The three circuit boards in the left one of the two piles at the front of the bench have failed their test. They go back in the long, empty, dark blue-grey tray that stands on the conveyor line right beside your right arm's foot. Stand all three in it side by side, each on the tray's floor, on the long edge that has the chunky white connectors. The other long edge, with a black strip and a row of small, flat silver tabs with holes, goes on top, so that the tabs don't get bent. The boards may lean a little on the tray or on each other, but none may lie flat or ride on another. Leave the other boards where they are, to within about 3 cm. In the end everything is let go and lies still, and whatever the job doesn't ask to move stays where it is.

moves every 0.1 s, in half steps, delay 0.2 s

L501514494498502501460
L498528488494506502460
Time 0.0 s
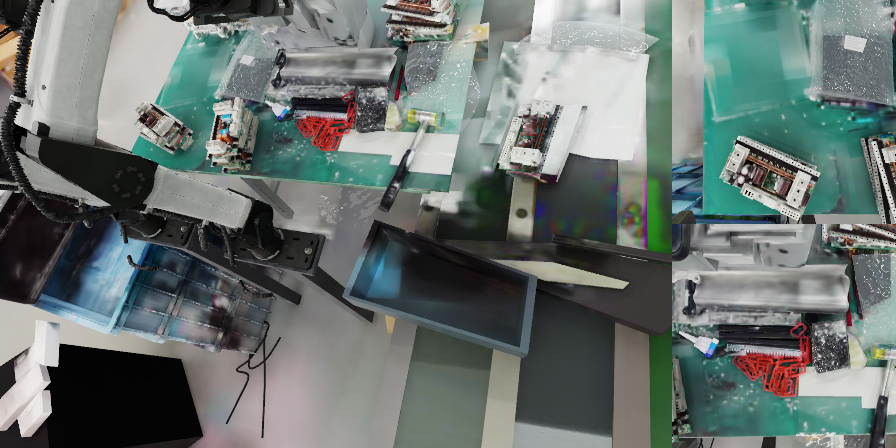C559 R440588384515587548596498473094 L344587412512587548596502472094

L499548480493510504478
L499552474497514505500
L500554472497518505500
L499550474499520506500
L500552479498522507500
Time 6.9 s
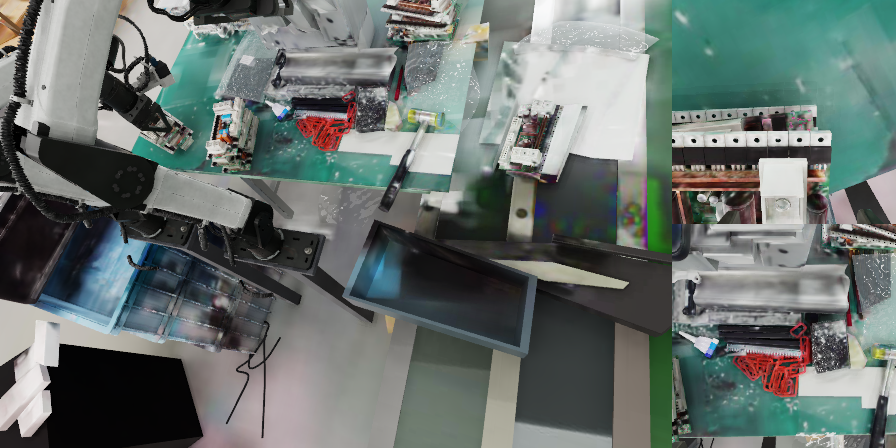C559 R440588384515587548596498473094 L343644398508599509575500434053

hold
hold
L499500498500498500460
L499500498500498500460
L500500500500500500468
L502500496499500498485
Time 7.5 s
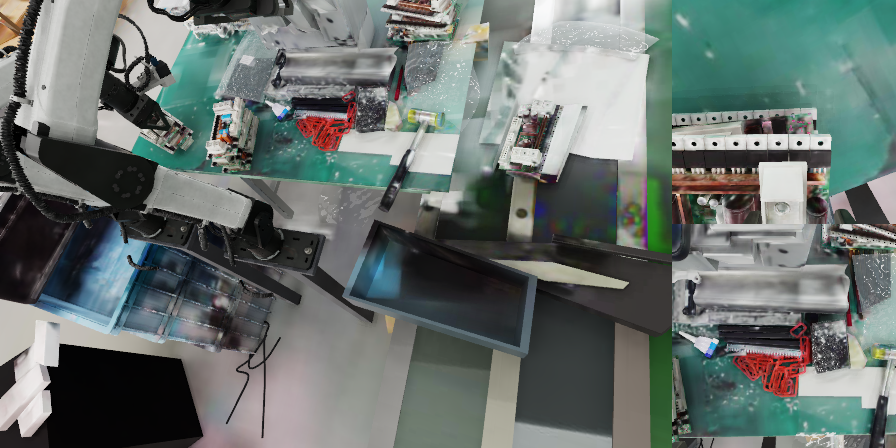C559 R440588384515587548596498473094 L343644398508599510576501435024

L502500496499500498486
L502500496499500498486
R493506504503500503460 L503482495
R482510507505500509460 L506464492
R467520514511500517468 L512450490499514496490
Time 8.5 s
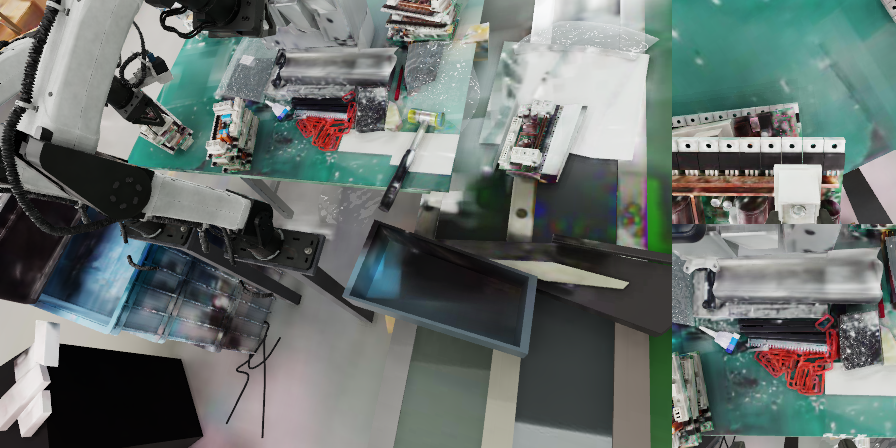C559 R435595385506587549596509472042 L345639397511599507569498428015

R439506533532500538500 L528438490514560486490
R439502533532498538500 L529442488516562484490
R442500530529496541500 L530446486516562484490
R441498526527494542500 L530446486516562484490
R438498523526492543500 L531446484517562483490
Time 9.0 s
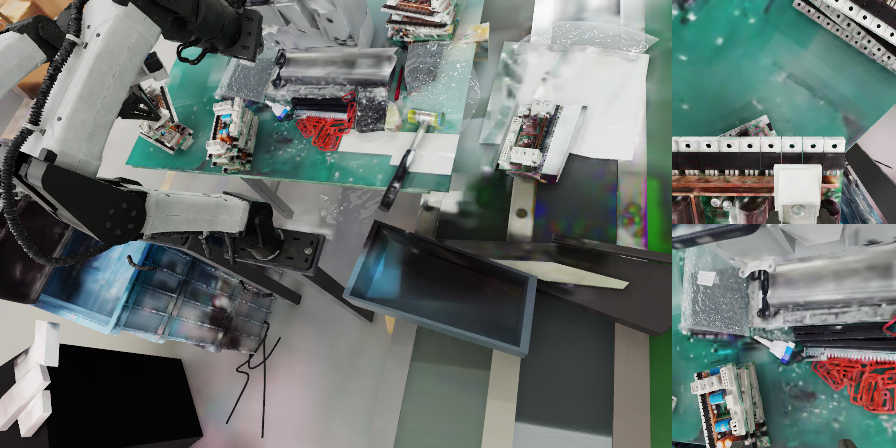C559 R425602388489580559590533473042 L349633395521598506543497410015

R439498520525492542500 L534448485517564483490
R435500515525492542500 L537450482517564483490
R431500514525492542500 L539450481517564483490
R428498511523490543500 L542452478516562482490
R431496511522488545500 L542452478516562482490
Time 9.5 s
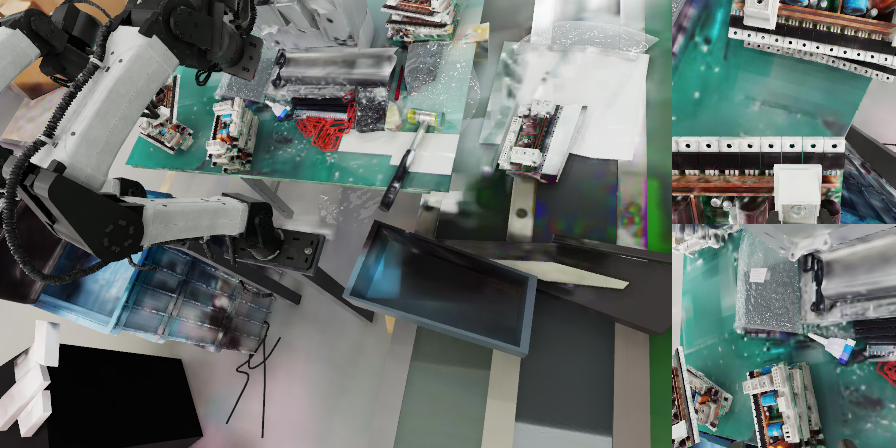C559 R415608390470570565580556477042 L354628392529596502510499401015

R434494508519486544500 L545454476515562480490
R434496505516484544500 L546456474515562480490
R436494501516482544500 L548458473515562480490
R436494499516482544500 L548460470512562480490
R434494495515482542500 L547460472510558481490
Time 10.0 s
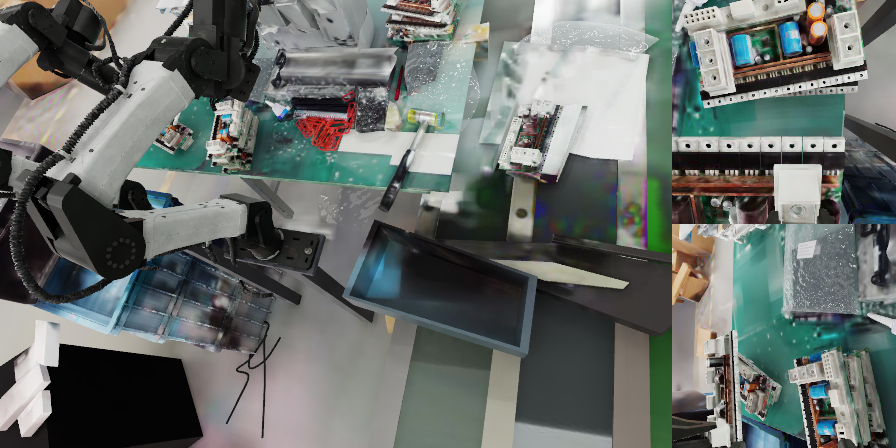C559 R405614390451557566564575483042 L360625388536593497476506403015

R432492494513480541500 L545464473510554481490
R448484497513484531500 L535470479507540484490
R456482498512486527500 L523472486504526486490
R459482498512486521500 L515474493501514489490
R458488493510486521500 L513474494501510492490
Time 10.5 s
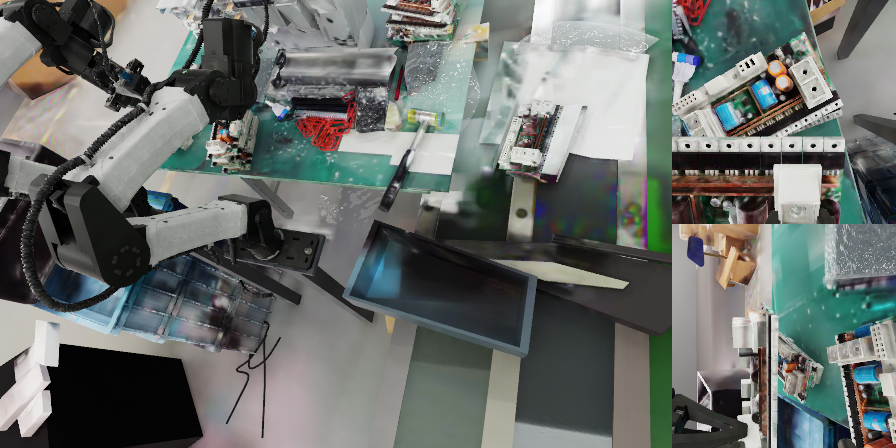C559 R395618389436543563547587488042 L367622384540591490449513415015

R462488495510488518500 L513476494501508492490
R473484496509490514500 L512476495501508492490
R476482496510490512500 L509480495501506492490
R475484495509490511500 L506488495498504494490
R471490493507490512500 L503494495
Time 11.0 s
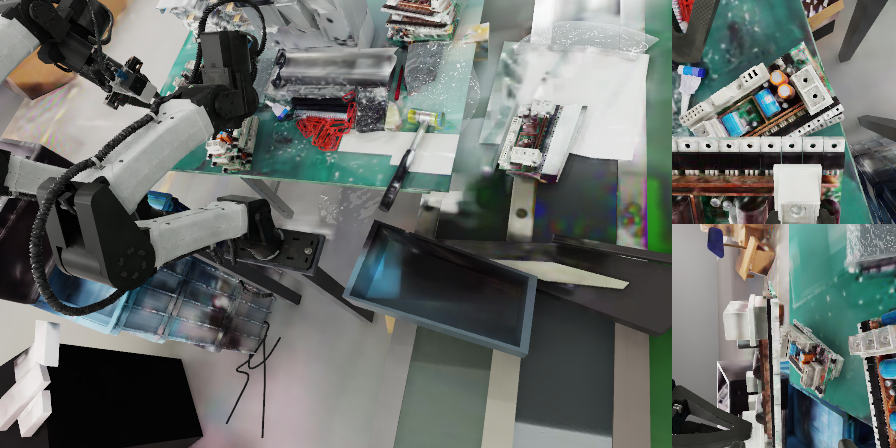C559 R390620388430537561539591490042 L368620384542590490446515417015

R470490492507490512500
R474488493507490512500
R481484495508492509500
R486482496508492506500
R488482495508492506500
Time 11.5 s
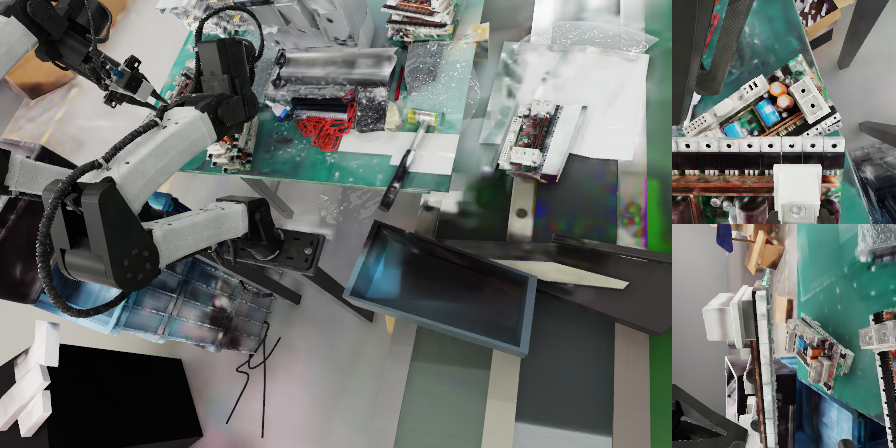C559 R387621388427534559535593490042 L369619383543589488445515418015

R488484495507492505500
R488486495507492505500
R489486493507494505500
R491488495505494503500
R493492495504496502500
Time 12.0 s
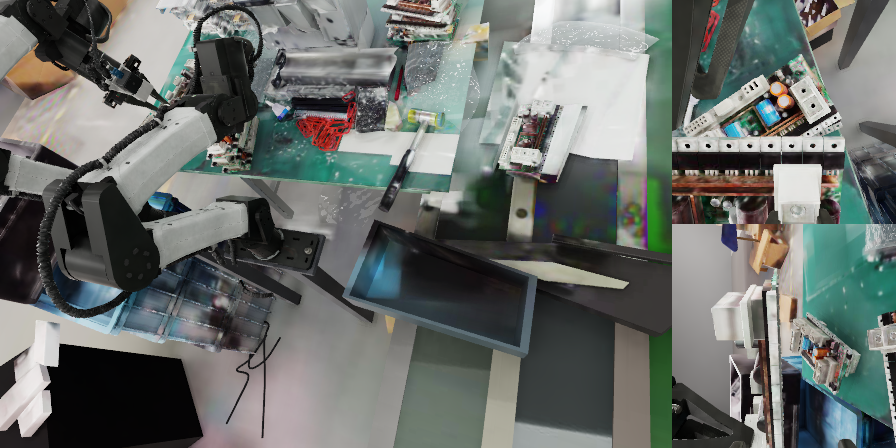C559 R386620388426532559534594492042 L369619383543589488445515418015

R496496498
hold
hold
hold
hold
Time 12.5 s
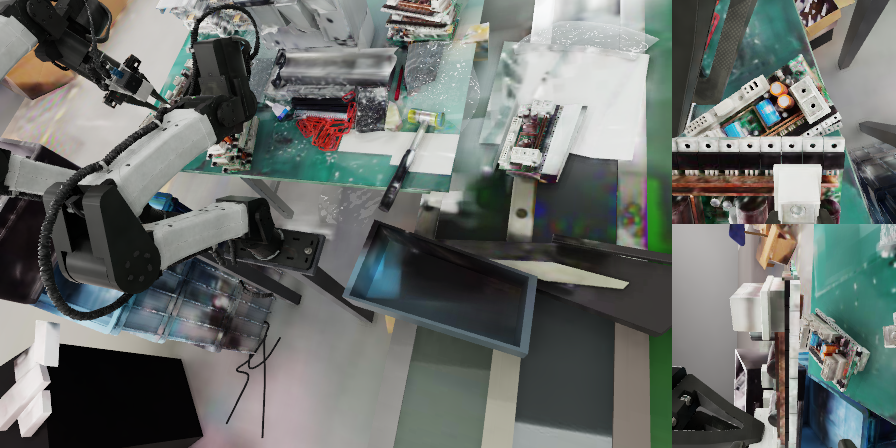C559 R385619388424530558533594495042 L369619383543589488445515418015

hold
R491506505497498500500
R484508508
R485510510
R490514516494502499500
R495516519496506498500
R495516522495506497500
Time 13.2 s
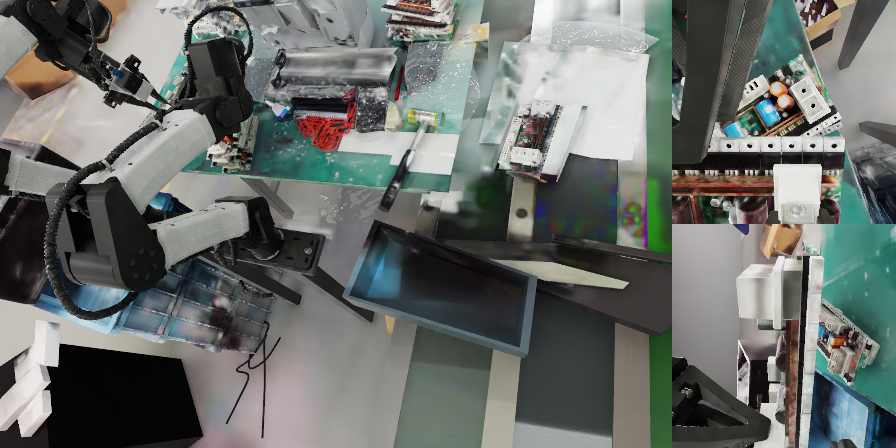C559 R382619387421528555532595497042 L369619383543589488445515418015

R498516523496508495500
R499514524496508495500
R501514526499510496500
R504514523499510496460
R508512519497510497460
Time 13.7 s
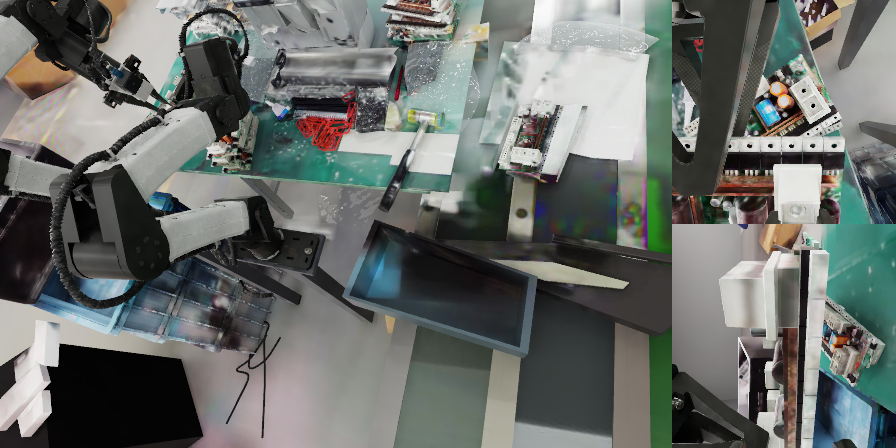C559 R379620388420529553531595496042 L369619383543589488445515418015

R510510518497510497481
R507502515500506497494
R509502514500506497494
R509502514500506497494
R509502514500506497494
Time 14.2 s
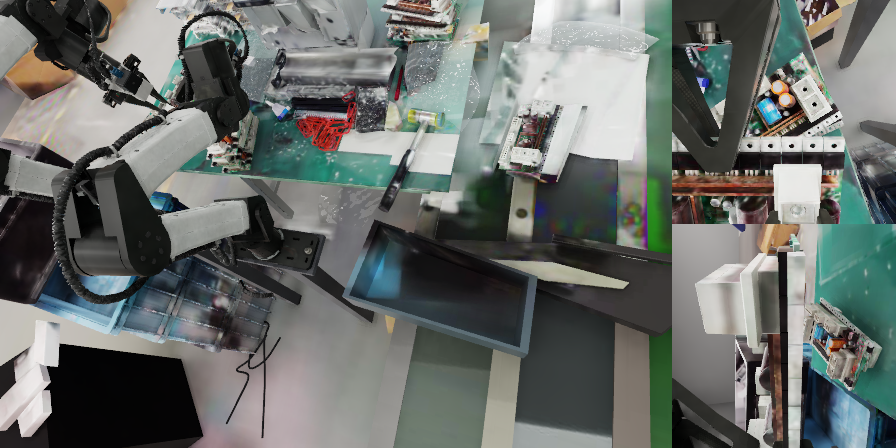C559 R378621389421530554532595495007 L369619383543589488445516418015

R507502512499506498494
R508500509499506498494 L499502496
R506500508499506498494 L499502496
R506500508499506498494 L498502494
R505500506 L498502494
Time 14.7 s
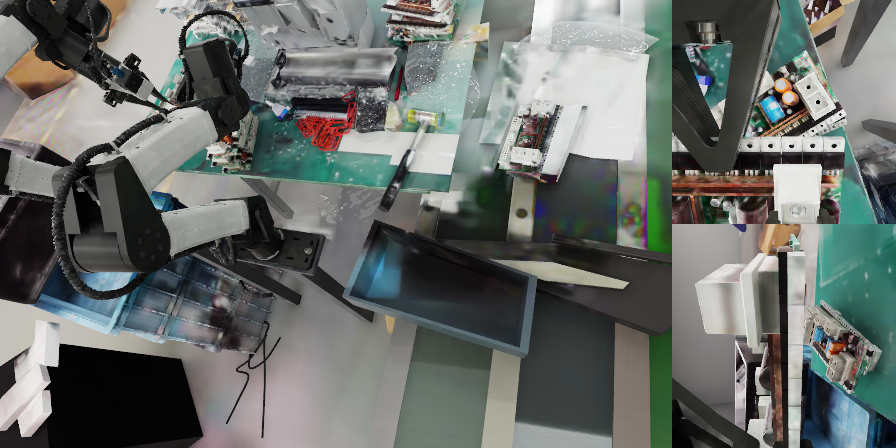C559 R378621390421529554532595496007 L369619384543590489445516418015

R505500506 L501502494
R505500506 L501502494
R505500506 L501502494
R505500506 L499502496
R505500506 L498502494
R504500505 L499500493
R504500505 L499500493
R504500505 L499500493497500500514
R504500505 L501500494497500500513
R503500503 L501500492497500500511
R496494495504494499494 L498502494
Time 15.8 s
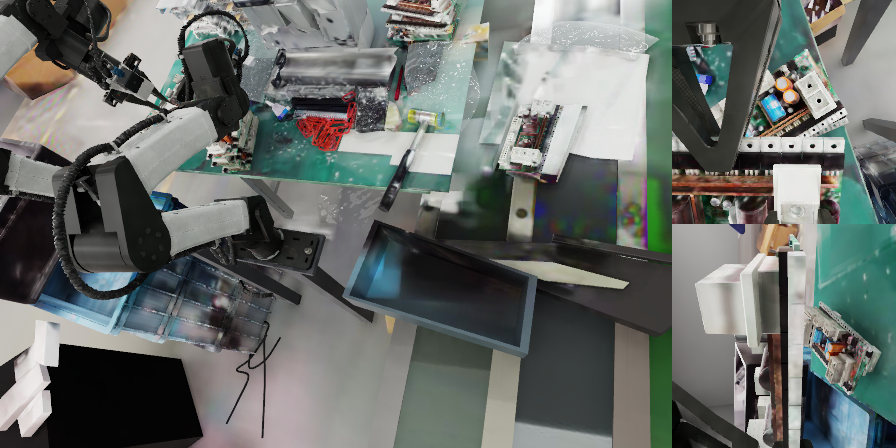C559 R379622391422530555532594493007 L369619384543589489445517418022

R496494495506494498494 L496502493
R496494495506494498494 L496502493
R496494495506494498494 L492492494498500501525
R496494495504494499494 L488482495498500501525
R495492494506492501494 L486472502501500502513
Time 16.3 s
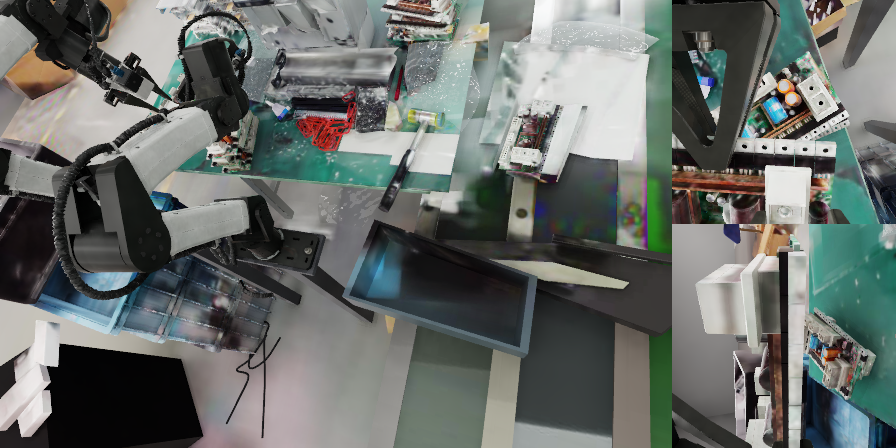C559 R380622391424532557532594491007 L369619384544589489445516418034

R492490494504492502494 L484460516507500499500
R511490491501498502494 L484464518507496499500
R529490488497504500494 L484476518506490501500
R553490482493512498494 L482488515501484502500
R563486476492514496494 L480490517501478502500
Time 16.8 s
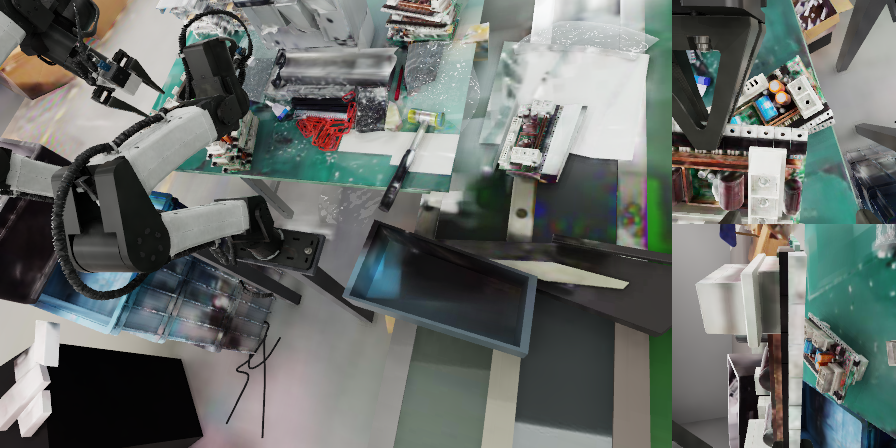C559 R381623392426533559535593491007 L366614382544589488447514416052

R568488469491516495494 L477490519501472502500
R567494465488516495494 L474492519501470502500
R565500459485516497494 L471494519501468502500
R562500459485518497494 L470498520501468502500
R559500458485518497494 L468502521500468500500
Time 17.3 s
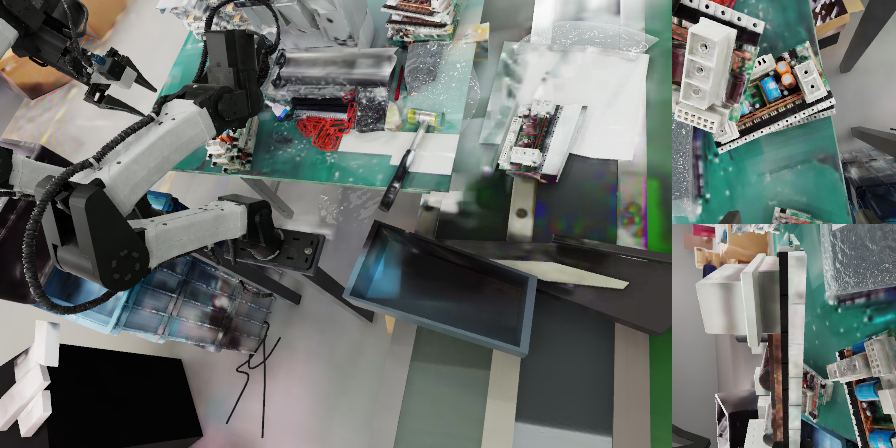C559 R399620391441541570539590480007 L362614384545589492459513410052

R558498460485520497494 L468506521498468501500
R559500458483522496494 L465510524498468501500
R562502459481526495494 L462510526501468502500
R563508457478528495494 L459512529501468502500
R566510458473530496494 L459512535504470502500
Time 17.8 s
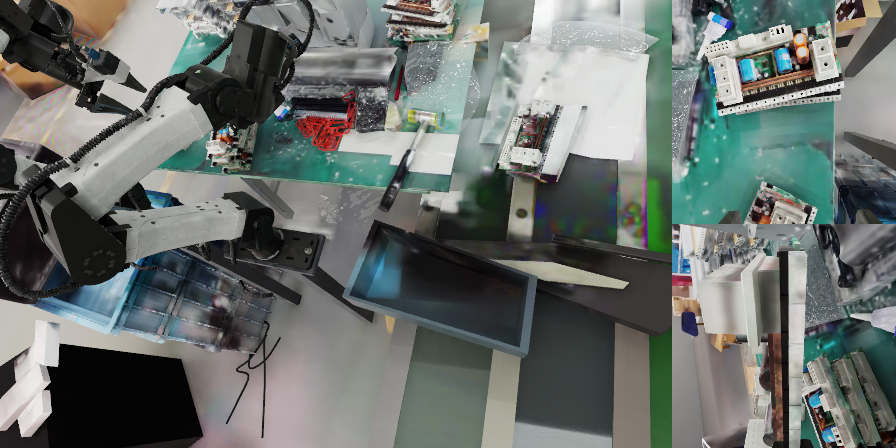C559 R417618386459549577539586466007 L356614386546589498478510403052

R565512456469532497494 L458514537504470502500
R565512453467534499494 L457518542505470503500
R561514449466536500494 L453520544505472503500
R559516446466536503494 L451522551508474504500
R558516444466534503494 L450526555508474504500
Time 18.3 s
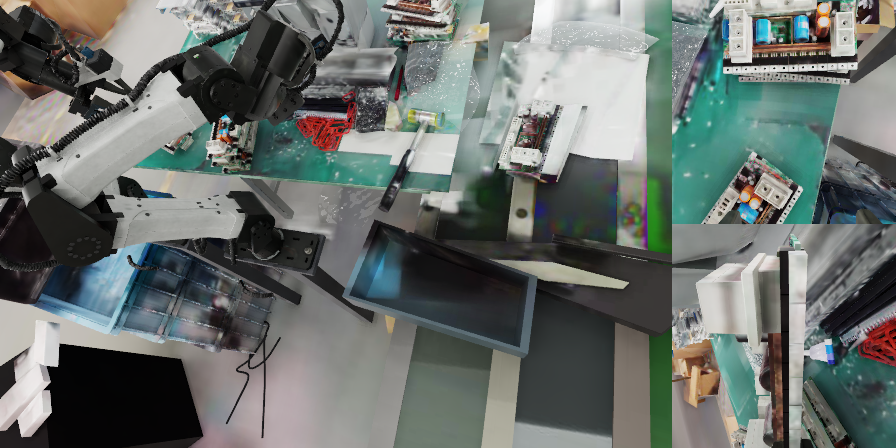C559 R434617379482562577536577446007 L349616388547588503497505400052

R558516441469532503494 L448528556508474504500
R557516437471530503494 L447528558508474506500
R555516435471530503494 L447528558508472506500
R553514432471528506494 L447530558508470506500
R551514434470526507494 L445532556506468508500
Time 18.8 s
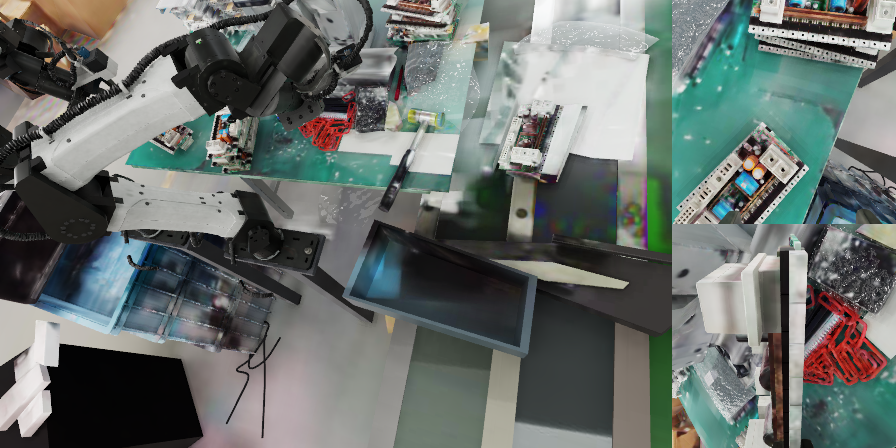C559 R449617369503574567523565427007 L341619391546588509514503401052

R549514431469526510494 L444532555506468508500
R543516430468526511494 L444532555506468508500
R539518425467528514494 L444534555506468508500
R538518424466528515494 L446534553506468508500
R534522419463532518494 L447534552506468510500
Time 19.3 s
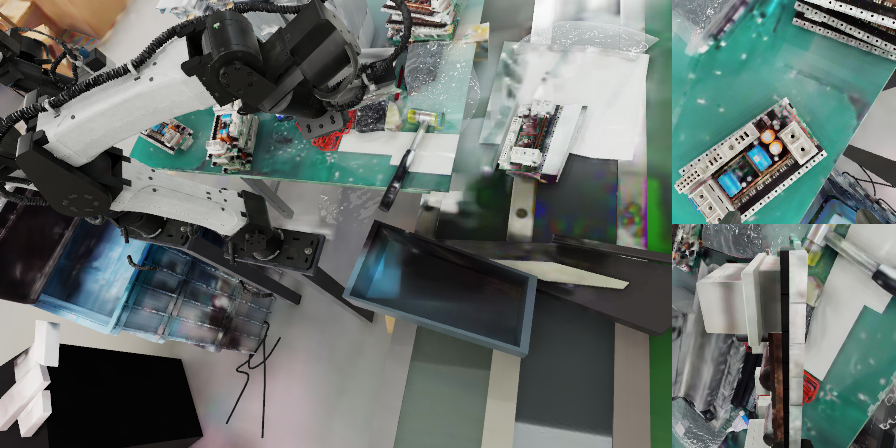C559 R464617357515584552509551414007 L334624395544588515531500405052

R532522416460534518494 L446534551506466510500
R523526413461534519494 L446534551506466510500
R520528408463538521494 L445536549506464510500
R513530403464536525494 L446536548505466512500
R510532403465536530494 L446536548505466512500
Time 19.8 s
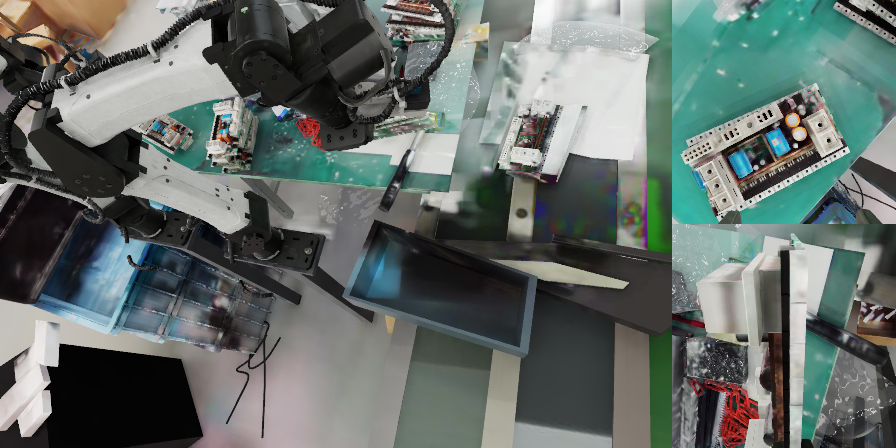C559 R475618343520593531491533406007 L330628399542589521548498412052

R504532402467532533494 L446536548503464513500
R499534402470532533494 L446538545503464513500
R492534403470530533494 L448538544504464515500
R487532407473526533494 L448536544504464515500
R480524433479518528494 L452528540506472516500
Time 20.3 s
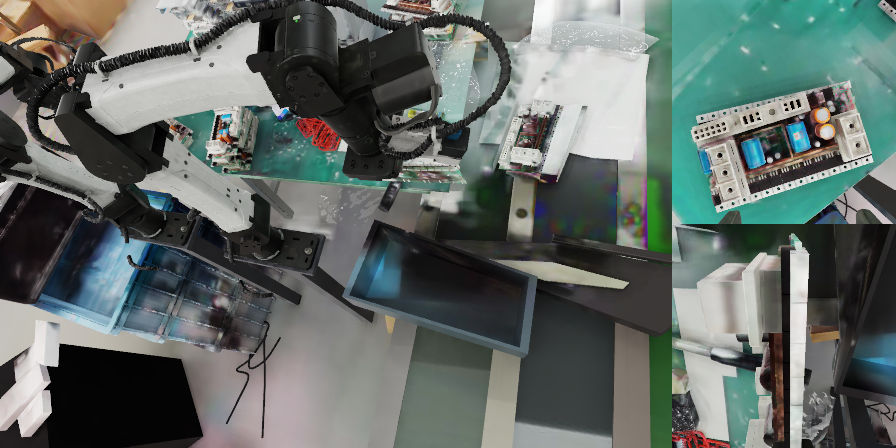C559 R483622326515598511471515405007 L326634401538589525563494423052

R476522440481516527494 L452524540506474516500
R474522447482514525494 L455522537507476515500
R474522447482514525494 L457524536507476515500
R473522452484512524494 L459522535508480516500
R471520459486510524494 L460516536508482516500
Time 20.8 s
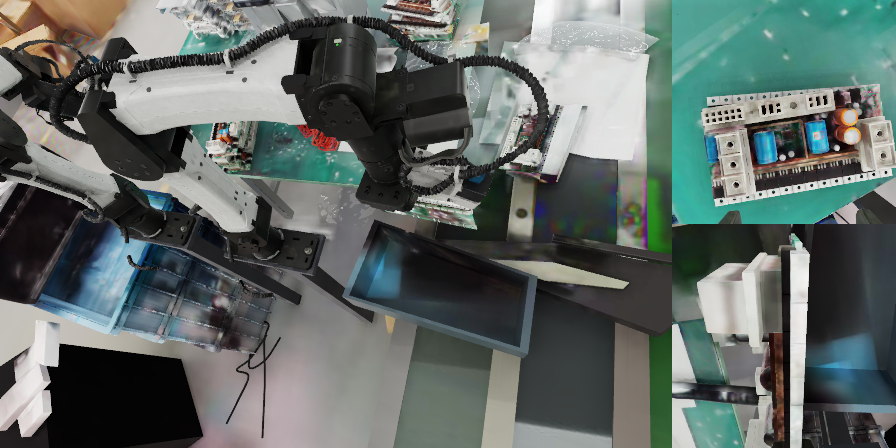C559 R486625314508600500460503408007 L324638403535590527574492433052

R470516465488510523494 L460512536510484518500
R469516466490508522494 L461510535510486518500
R467516470490508522494 L463512534508486516500
R467514473490508522494 L463510534510488515500
R468514472490506522494 L464510535511488517500
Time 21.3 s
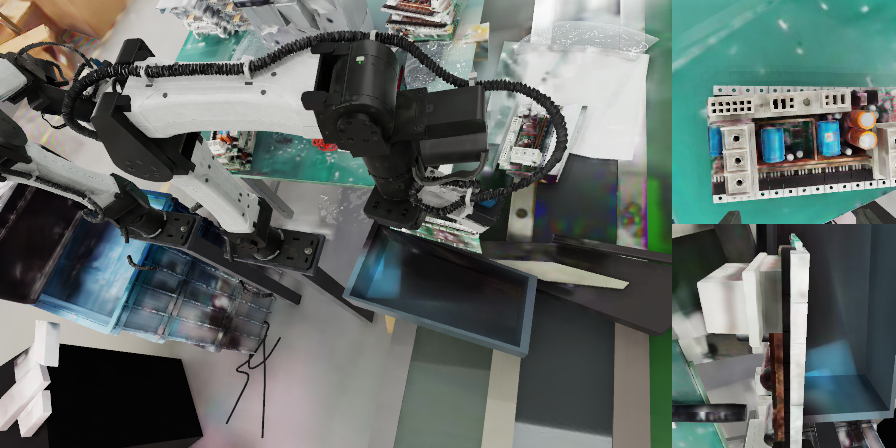C559 R487627308505600495456497410007 L323640403532590528579491439052

R468514474492506522494 L466510534511490517500
R465514480492506522494 L467508533511492517500
R464512485494506521494 L464504532511492517500
R464510491494504521494 L464502532511494517500
R464510491495504519494 L466502531511494517500
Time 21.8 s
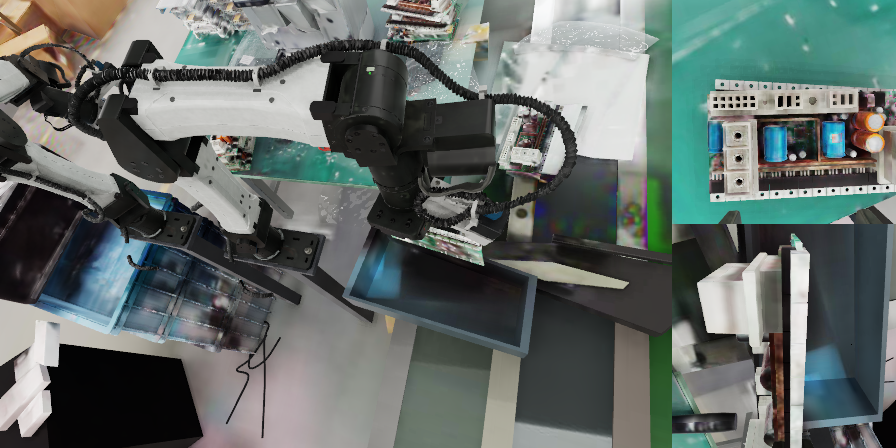C559 R488628304503600492454495411007 L323642403531591528581490442052

R464510491495504519494 L467502533511496517500
R464510491495504519494 L470500530510496515500
R468510493496504517494 L476500525510498512500
R473508496497504513494 L483500520508498509500
R482506497498502510494 L490500516505500503500
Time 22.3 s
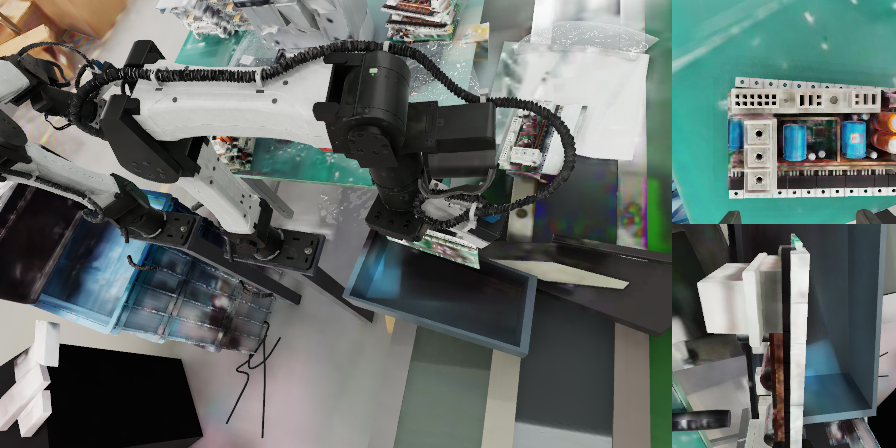C559 R486628304499600491454492412007 L320642405526591531582495444052

R487506500499502506494 L496500508
R492506499
R496504501
R496504501
R497504503
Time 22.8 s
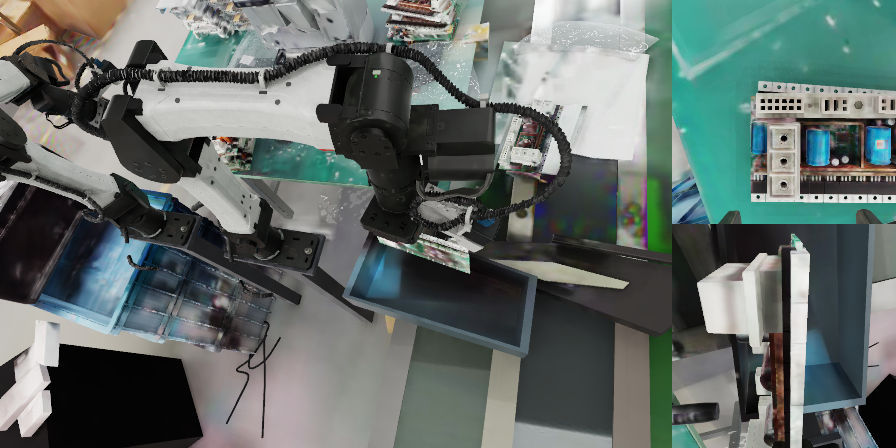C559 R484629303495599490454489412007 L319642407524591533583499444052

R497504503
hold
hold
hold
hold
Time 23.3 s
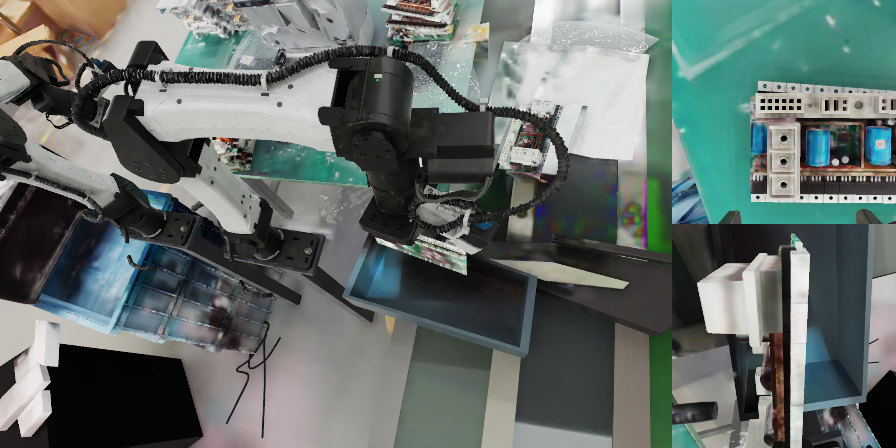C559 R483629303494599490453488412007 L319642407524591533583499444052

hold
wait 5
R506502501 L500500503
R508508501 L499502506
R512514498 L498504507
R514518498 L498506507
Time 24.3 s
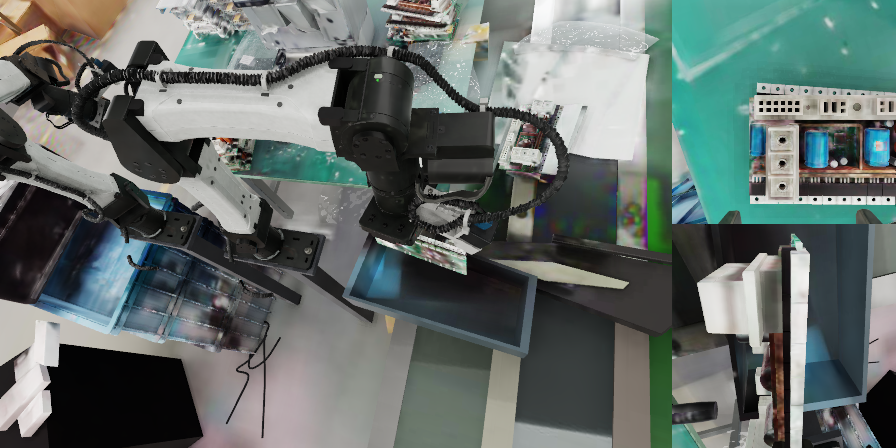C559 R483629303494599490453488412007 L319642407524591533583498444052

R519520497 L499506508
R519520497 L499506508
R522522498 L499506508
R522524498 L499508508
R522526498500498497494 L502510509
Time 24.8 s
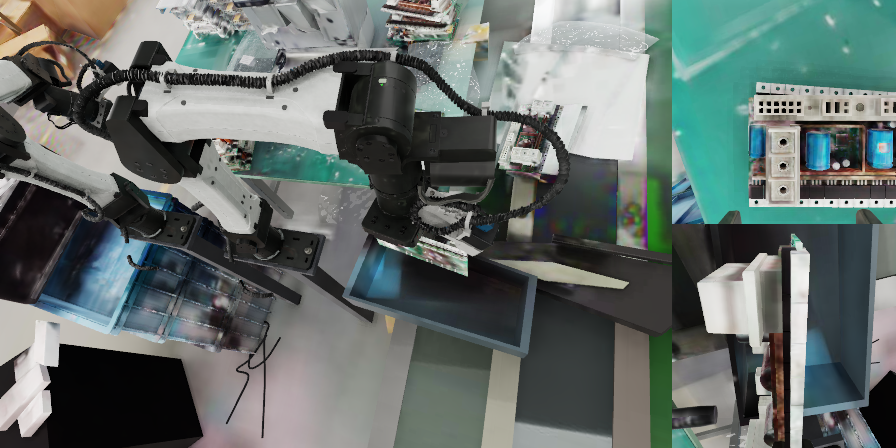C559 R484631303494599490453488412007 L319643407525591532583498444052

R520528496 L502512509
R522526498 L504512507
R523526496 L502514506
R523526496500496497494 L504516505
R520526496 L504516505
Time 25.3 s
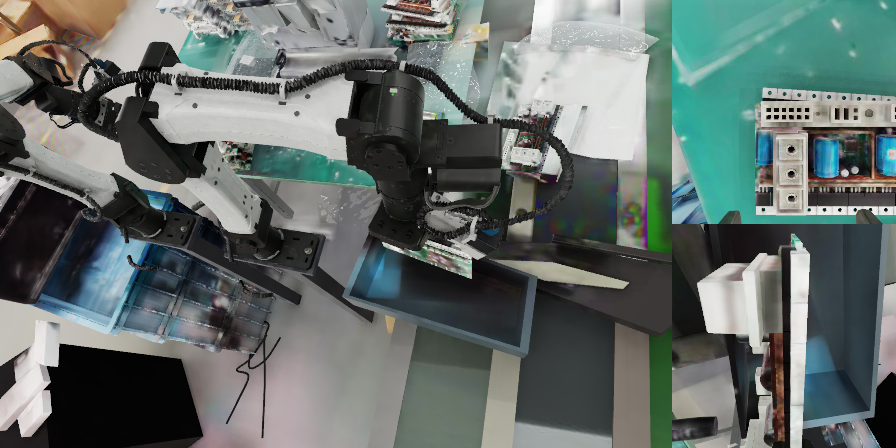C559 R485634303494599490453488412007 L318644409524591533582499443052

R519526497 L504516502
R519526497 L504516499
R516528497 L506516498
R516530497 L507518496
R516530497 L507520496
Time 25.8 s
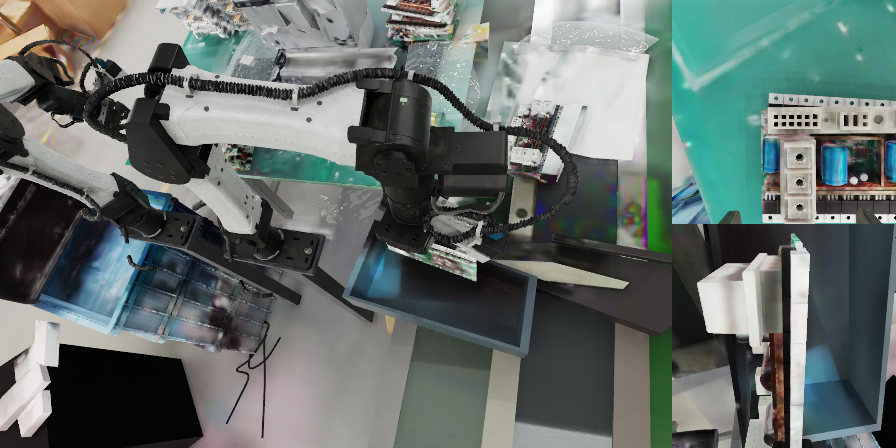C559 R486637303494599490453488412007 L318645410524591534582500443052

R516528497 L508522494
R516528497 L508522494
R516528497 L508522494
R516528497 L508522494
R516530497 L508522494
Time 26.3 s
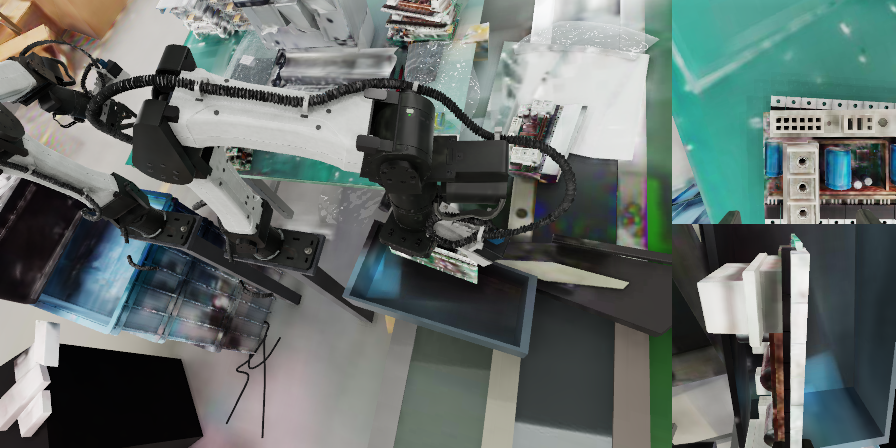C559 R487641303494599490453488412007 L318645411524591535582500443052

R515528496 L508522494
R513530497 L508520494
R513528497 L508522494
R513528497 L508522491
R516528497 L508522491
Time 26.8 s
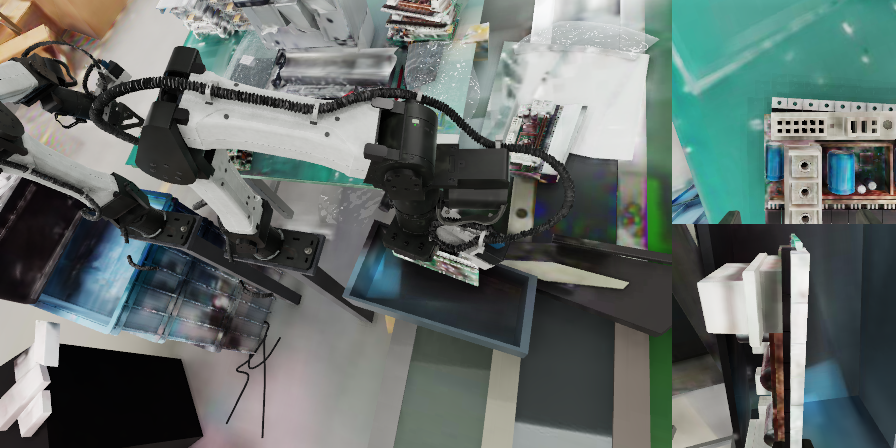C559 R487645302494599490453488412007 L318646411524591535582500443052

R516530497 L508522491
R513530497 L508522494
R512530498 L508522494
R512528498 L508522494
R513528497 L506522492
